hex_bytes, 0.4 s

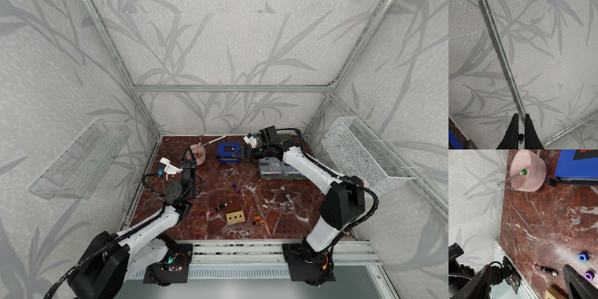R 67 579 420, -81 56 15, 58 79 18, 73. L -155 462 381, -7 -35 93, 28 -91 -32, 5. Camera 798, -1 77 63, 100 1 0

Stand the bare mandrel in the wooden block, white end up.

9F64C975EBE378BC3333A800800800800800800FFF
